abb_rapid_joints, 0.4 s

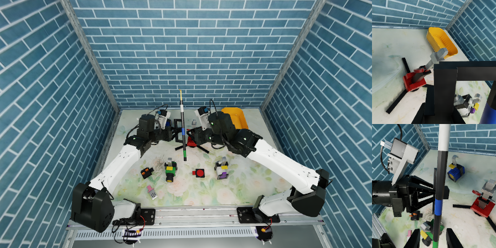R joints 51 81 87 -36 0 26, 277 24 328, 55 66 -52, 55 -75 -37, 32. L joints -18 75 60 -15 31 -18, 344 99 251, 53 -73 -43, -51 -68 52, 26. Camera -127 61 877, 64 -2 -77, -2 -100 1
T_ROB_R: MoveAbsJ [50.5,81.5,86.6,-35.6,0.5,25.5], vmax, fine, tool0;
T_ROB_R: g_MoveTo 32.1;
T_ROB_L: MoveAbsJ [-18.3,75.1,59.7,-14.8,31.2,-18.2], vmax, fine, tool0;
T_ROB_L: g_MoveTo 25.9;

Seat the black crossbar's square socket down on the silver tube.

T_ROB_R: MoveAbsJ [50.6,81.0,86.5,-35.6,0.7,25.4], vmax, fine, tool0;
T_ROB_R: g_MoveTo 32.5;
T_ROB_L: MoveAbsJ [-18.9,73.1,59.8,-12.3,31.8,-18.7], vmax, fine, tool0;
T_ROB_L: g_MoveTo 0.0;
